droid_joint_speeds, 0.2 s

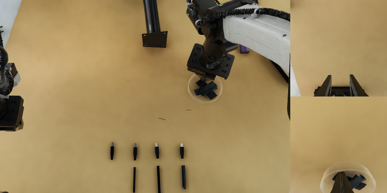R joints 24 121 88 -56 -1 46, 358 -148 22, -1 1 -100, -37 -93 0, 2. L joints -1 75 51 -67 0 -1, 198 308 94, -1 0 -100, 0 -100 0, 30. Camera 2 -3 711, 40 2 -92, 1 -100 -1

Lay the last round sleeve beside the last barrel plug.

[0.10, -0.15, 0.06, -0.14, 0.01, 0.05, 1.00, 0.00, 0.00, 0.00, 0.00, 0.00, 0.00, 0.67]
